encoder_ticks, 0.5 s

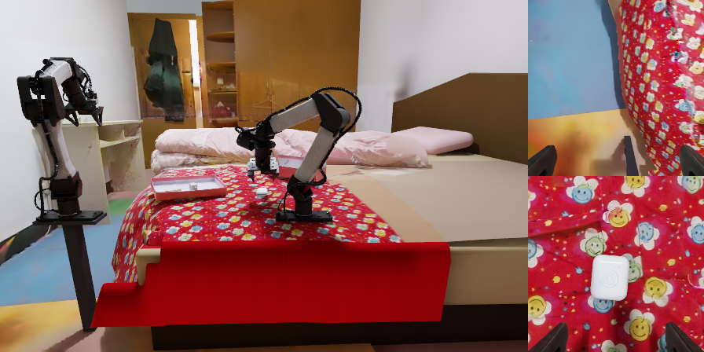R joints 58 63 40 -51 27 54, 177 -272 88, 52 -3 -85, -1 -100 3, 75. L joints 13 78 99 -84 6 12, 275 455 307, 47 0 -88, -2 -100 -1, 94. Camera -961 -251 404, 97 -2 -26, -2 -100 0
2707,2761,2499,1473,2357,2660,75,2191,2930,3177,1087,2112,2188,94

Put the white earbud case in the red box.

2671,2879,2403,1712,2399,2635,67,2191,2930,3177,1087,2112,2188,94
